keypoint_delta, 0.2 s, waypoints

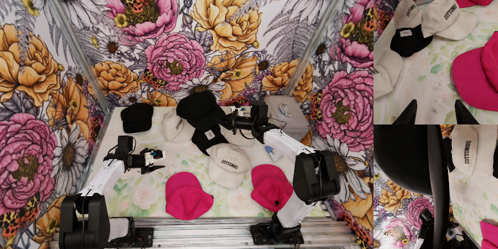R 136 623 558, -91 22 35, 17 97 -19, 5. L -124 732 408, 77 56 31, 17 29 -94, 49. Camera 866, -1 76 65, 100 1 0

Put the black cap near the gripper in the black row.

R500500500501505499499495501 L507486495510486522519442512
